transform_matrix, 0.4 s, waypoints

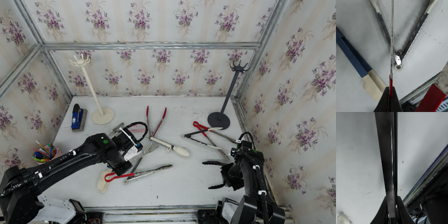R 132 -340 77, -3 10 -99, -94 -35 0, 11. L 187 120 130, 13 -5 -99, -74 -67 -6, 3. Camera -136 -58 891, 65 -2 -76, -2 -100 2
right matrix: 0.350 -0.936 -0.033 0.132 -0.931 -0.351 0.100 -0.340 -0.105 -0.004 -0.994 0.077; gripper: 0.011
left matrix: 0.657 -0.743 0.127 0.187 -0.744 -0.666 -0.053 0.120 0.124 -0.059 -0.991 0.130; gripper: 0.003

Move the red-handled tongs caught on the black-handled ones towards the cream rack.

right matrix: 0.337 -0.941 -0.038 0.123 -0.935 -0.339 0.103 -0.338 -0.110 0.000 -0.994 0.029; gripper: 0.000
left matrix: 0.827 -0.530 0.189 0.181 -0.535 -0.845 -0.026 0.183 0.173 -0.080 -0.982 0.137; gripper: 0.000
